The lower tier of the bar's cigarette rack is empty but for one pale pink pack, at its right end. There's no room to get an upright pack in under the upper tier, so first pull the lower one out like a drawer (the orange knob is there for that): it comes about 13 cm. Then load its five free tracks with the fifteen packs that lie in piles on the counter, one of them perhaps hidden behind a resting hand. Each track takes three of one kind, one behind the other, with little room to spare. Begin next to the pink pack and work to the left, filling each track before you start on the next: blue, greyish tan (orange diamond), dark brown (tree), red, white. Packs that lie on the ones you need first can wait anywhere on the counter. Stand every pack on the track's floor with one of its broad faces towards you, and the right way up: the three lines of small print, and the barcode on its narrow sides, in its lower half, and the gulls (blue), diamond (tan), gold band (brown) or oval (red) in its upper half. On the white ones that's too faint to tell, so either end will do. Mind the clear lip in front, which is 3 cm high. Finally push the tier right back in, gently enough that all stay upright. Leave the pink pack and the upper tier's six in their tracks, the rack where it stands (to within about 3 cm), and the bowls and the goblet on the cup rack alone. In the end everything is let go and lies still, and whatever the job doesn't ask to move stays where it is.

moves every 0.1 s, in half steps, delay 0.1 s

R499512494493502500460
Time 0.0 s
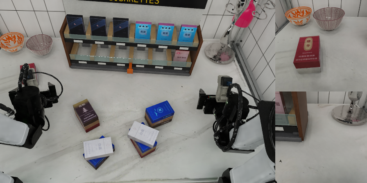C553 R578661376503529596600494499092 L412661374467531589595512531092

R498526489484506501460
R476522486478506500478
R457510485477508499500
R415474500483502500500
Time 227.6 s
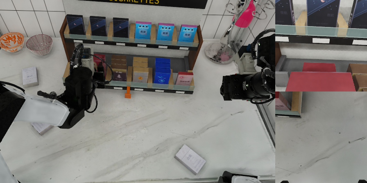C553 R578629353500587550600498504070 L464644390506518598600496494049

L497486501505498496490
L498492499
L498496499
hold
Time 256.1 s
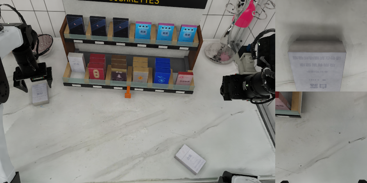C553 R579629353500587550600498504070 L409672381501599488596502527083

L492544502472500491500
L496536492480500494500
L499524480485500494500
L499520484489500495500
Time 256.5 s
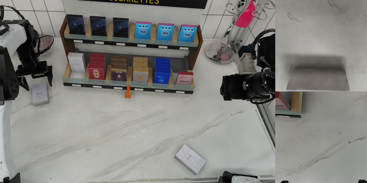C553 R579629353500587550600498504070 L408676385504598479596503528083

L498520492492500494500
L498520492492500494500
L498520492492500494500
L497520493491500496500
L497518493492500497500
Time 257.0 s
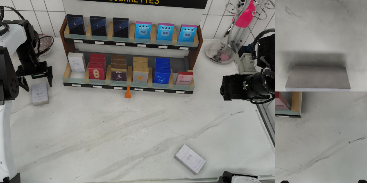C553 R579629353500587550600498504070 L408676384505597477596502528083

L497514493494502498500
L499506494
hold
hold
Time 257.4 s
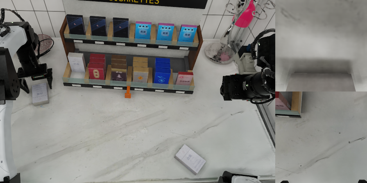C553 R579629353500587550600498504070 L407678384505596474596502527083

hold
hold
L500500500500498500460
L500500500500498500460
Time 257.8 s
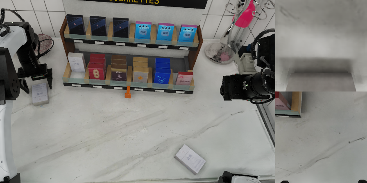C553 R579629353500587550600498504070 L407678384506596474596502527074

L500500500500498500476
L500500500500500500492
L500500500500500500493
L500500500500500500493
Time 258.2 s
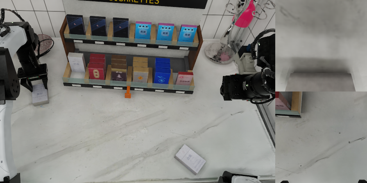C553 R579629353500587550600498504070 L407678384506596474596502527049

L501496498
L502492494497500501490
L499476512511500502490
L498460530523502506490
L504424554550504512490
L508388573572508518490
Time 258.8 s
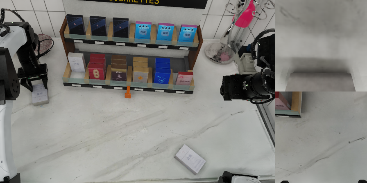C553 R579629353500587550600498504070 L407678384506596474596502527049

L522348578596510523490
L533324579611512526490
L546320568616512526490
L550322568618510523490
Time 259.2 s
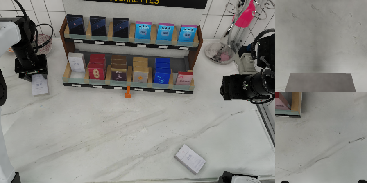C553 R579629353500587550600498504070 L411663386498600509598500521049

L552324570622508521490
L556320567625508516490
L561312559631508510490
L567298554638508508490
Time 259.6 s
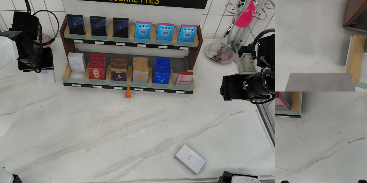C553 R579629353500587550600498504070 L420648387493587549599500514049

L569296540643506501490
L570292529645506498490
L569324513635508494490
L568350501631508490490
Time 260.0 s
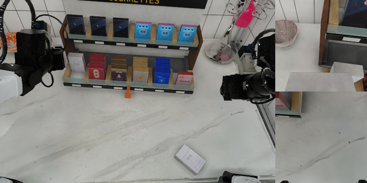C553 R579629353500587550600498504070 L433635391498547588600497504049

L564416503601508492490
L558474511576508496490
L540520520544506499490
L519532525523502501490
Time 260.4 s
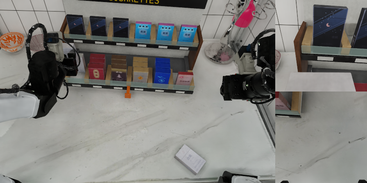C553 R579629353500587550600498504070 L443639394505520598600497496049

L504492519520498499490
L501472516518498498490
L499454512521498498490
L500444510522498496490
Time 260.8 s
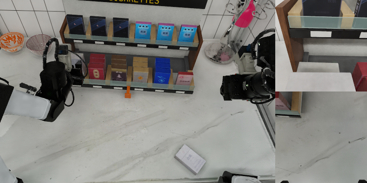C553 R579629353500587550600498504070 L444651396505524597600499495049

L499440509522498496490
L499438509524498497490
L499438509524498497490
L499438509522498496490
L500442507522498496490
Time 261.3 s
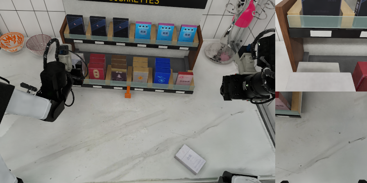C553 R579629353500587550600498504070 L444650396505523597600500495049

L498450506518498495490
L498460503515498496490
L499472502509498497490
L500480500507500497490
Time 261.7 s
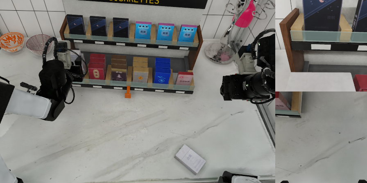C553 R579629353500587550600498504070 L444646398505517598600499495049

L501488498
L501494498
hold
L501506498
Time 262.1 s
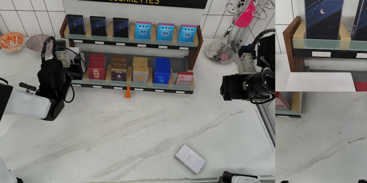C553 R579629353500587550600498504070 L444643398505513599600498496049

L501506498
L501506498
L501506498
L501506498
L501506498
L500506500
L500506500
L500506500
L500506500
L500506500
L500508500
L500512500496498502490
L500528500493498503490
L502542501489500505490
L503558502485500504490
L503574502481500506490
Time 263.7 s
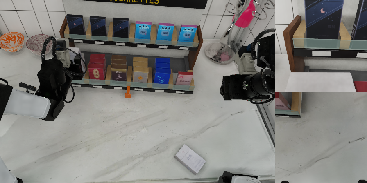C553 R579629353500587550600498504070 L444644398505514599600498496049

L503580507479500505490
L503576509481500506490
L505558511485500504490
L505540513491500503490
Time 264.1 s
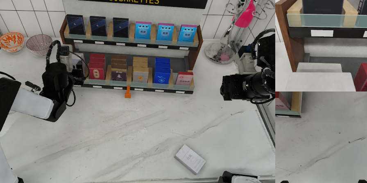C553 R579629353500587550600498504070 L444653398504523597600501496049

L505522511
L504518508
L502518504
L502518504
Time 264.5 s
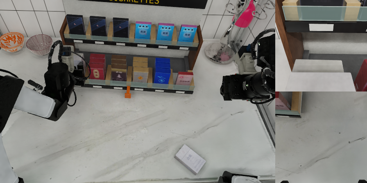C553 R579629353500587550600498504070 L444655399504524597600501496049

L502518504
L502518504
L502516504
L502510501
hold
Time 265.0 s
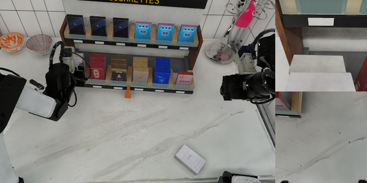C553 R579629353500587550600498504070 L444657399504526596600502496049

hold
hold
R496506492496496499514 L502498501500500500524
R491510484491492499514 L502498501500500500524
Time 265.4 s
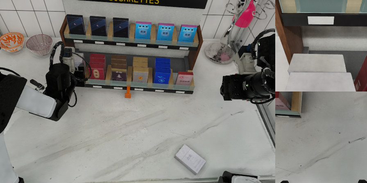C553 R579629353500587550600498504070 L444657399504526596600502496049

R479522466480482498508 L502500501500500500516
R471534451471474497500
R454548437458462493500 L498500499
R445556428451456490500 L498496499
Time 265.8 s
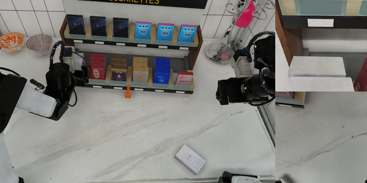C553 R576631350497590543599497512083 L445657399504526597600501496071

R438562421447450485500 L497492493
R440566418446450483500 L497486491494500501500
R443566414445450477500 L492472480484500501500
R444570413445450474500 L486458471474498502500
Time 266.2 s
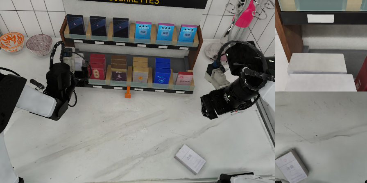C553 R564639342494598520592498538083 L444658399503529596600502496071

R443572417450450470500 L479432456463498501500
R442572421456452469500 L470428445450498502500
R453570431463458469500 L457432424438500501500
R464570439469466471500 L449444404430502503500
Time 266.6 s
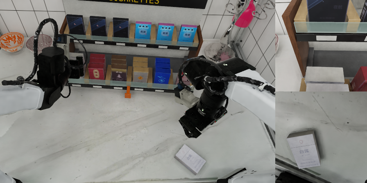C553 R553649334502600499578499563083 L442645396502537593600503497071

R487558452477478477500 L439464378424506504500
R500548461483488483500 L432476359423508503500
R507526476489496488500 L425498344426508502500
R510514482492498490500 L425508334431508501500
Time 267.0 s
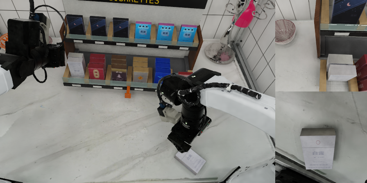C553 R546659327514598487566500575083 L431626383501561579600502498071

R509506487494500491500 L429530332437506503500
R512504486493500493500 L432538334443504502500
R512504486493500493500 L442542351452502499500
R511504484493500493500 L450542368461498497500
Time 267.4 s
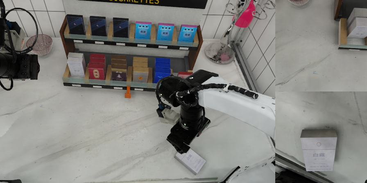C553 R546660327515598487566500575083 L416626362497580560600503500071

R510504485493500493500 L467540400471498497500
R510502485495500494500 L481540421478498497500
R510500490496500495500 L496530449485502497500
R507500493 L502520465491504496500
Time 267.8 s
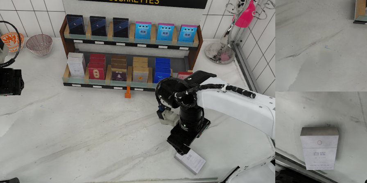C553 R547660326517597485566500575083 L409630349495586550600503505071

R503498495 L507512476493504495500
L506510480495504497500
L508510481495504497500
L508510481
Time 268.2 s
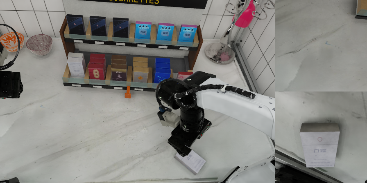C553 R547660325518597484566500575083 L409630347495587549600503504071

L507508483
L504504488
L502502494
hold
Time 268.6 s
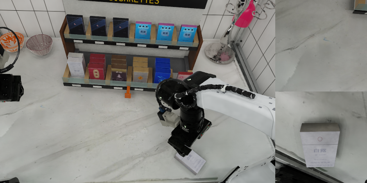C553 R547660325518597484566500575083 L409631345497588547600502503071

hold
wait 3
R494504508502500504500
R488510514505500506500
R479530520509502508500
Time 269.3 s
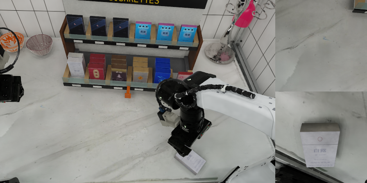C553 R547660325518597484566500575083 L410632345497588547600502502071

R472548527510504510500
R474570521507502507500
R476582517504502505500
R485580507499502502500
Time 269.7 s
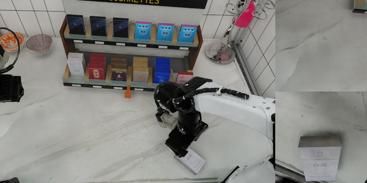C553 R546667326517598487566499575083 L410632345497588547600502502071

R489568505499502502500
R491546506499502502500
R492532504
R491520506
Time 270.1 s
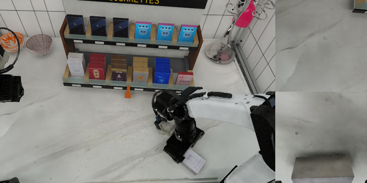C553 R546676325519597484567499575083 L410632345497588547600502502071

R492514504
R492510504
R493510503
R494510501
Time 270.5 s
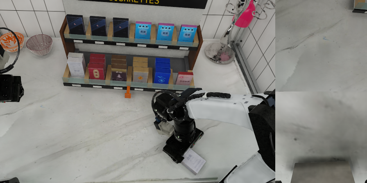C553 R546677325518597485567499574083 L410632345497588547600502502071

R496508502
R497506501
hold
hold
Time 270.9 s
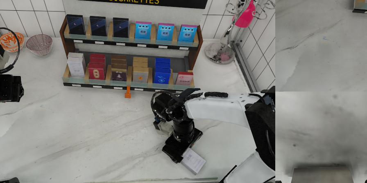C553 R546678326518597485567499574083 L410632345497588547600502502071

hold
hold
R501500498498500499460
R501500498498500499460
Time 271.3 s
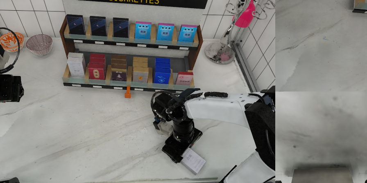C553 R546678326518597485567499574074 L410632345497588547600502502071

R501498498498500499476
R500498500498500499492
R500498500498500499493
R500498500498500499493
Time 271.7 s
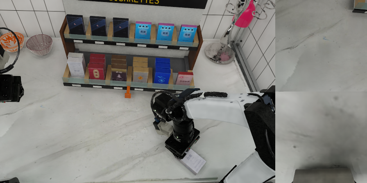C553 R546679326518597485567499574049 L410632345497588547600502502071

R503494495
R507488490495500497490
R499474494497506501490
R488460499502510504490
R450442531519520518490
R420428556534528531490
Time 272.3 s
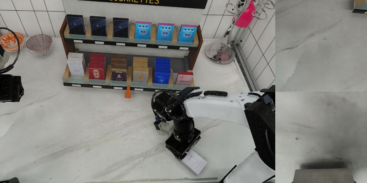C553 R545676325518597483569500572049 L410631345497588547600502502071

R387418580549534541490
R368416593558538547490
R354416599564538551490
R350412605567538554490
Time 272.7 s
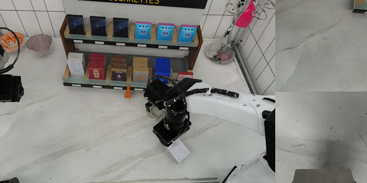C553 R530666334501600501578499563049 L410631345497588547600502502071

R349400610571538556490
R346388617574540558490
R343380618577538558490
R344380616576538555490
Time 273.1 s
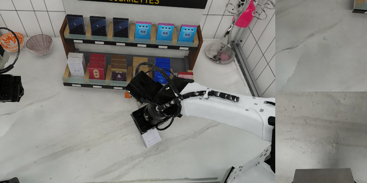C553 R510656344481594530586501552049 L410631345497588547600502502071

R350382612576538552490
R355376609576538552490
R361368606577540553490
R366362602577542553490
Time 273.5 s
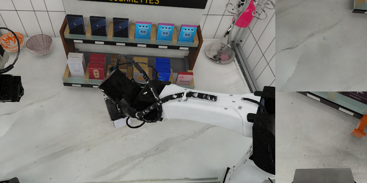C553 R488647354471576558591502542049 L410631345497588547600502502071

R381364602576546548490
R395366603573552546490
R411372604569558538490
R424378603567562534490
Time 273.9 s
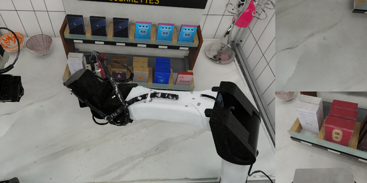C553 R470639364471554579595504531049 L410631345497588547600502502071

R432392602560560529490
R440408597552556526490
R457446587541546518490
R470478582531536514490
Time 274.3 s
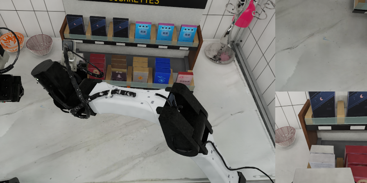C553 R451630380489526596599510508049 L410631345497588547600502502071

R496508565518526505490
R511522558512520501490
R522512542508516498490
R521496529507514500490
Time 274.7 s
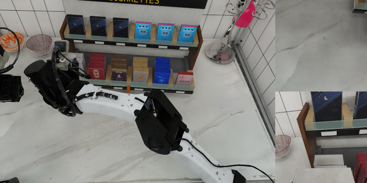C553 R447637388498521598600507501049 L410631345497588547600502502071

R515478517509512504490
R513468514510510507490
R509468508509508508490
R509470508509508508490
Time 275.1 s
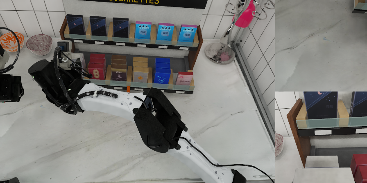C553 R449639391501522598600504499049 L410631345497588547600502502071

R509470508509508508490
R509470508509508508490
R509470508509508508490
R504474508507506507490
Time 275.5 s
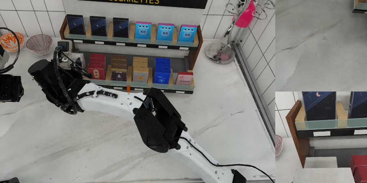C553 R449638391502520598600504497049 L410631345497588547600502502071

R504482505505504506490
R501492503
hold
R500506500
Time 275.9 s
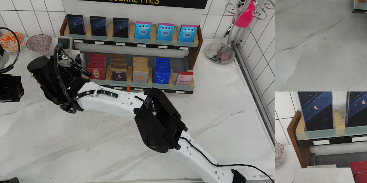C553 R449635391503517598600508495049 L410631345497588547600502502071

R500508500
R500508500
R498508499
R498508499
R500508500
R500508500
R500508500
R498508499
R500506500
R498506499
R500506500
hold
